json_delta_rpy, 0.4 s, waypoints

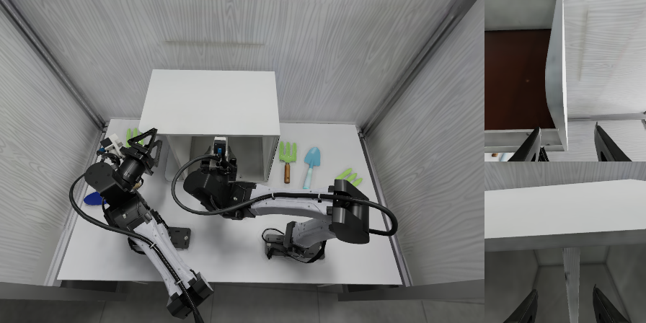R 212 36 260, 98 8 -17, 7 -100 -7, 51. L 198 208 324, 94 -35 2, -3 -2 100, 49. Camera -183 -45 904, 49 2 -87, 7 -100 2

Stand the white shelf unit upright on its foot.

{"right": {"position": {"x": 37.3, "y": -6.1, "z": 1.6}, "rotation": {"roll": -4.8, "pitch": -5.3, "yaw": 0.1}}, "left": {"position": {"x": 53.8, "y": 19.6, "z": -6.2}, "rotation": {"roll": -1.5, "pitch": 2.0, "yaw": 4.7}, "grip": 0.55}}
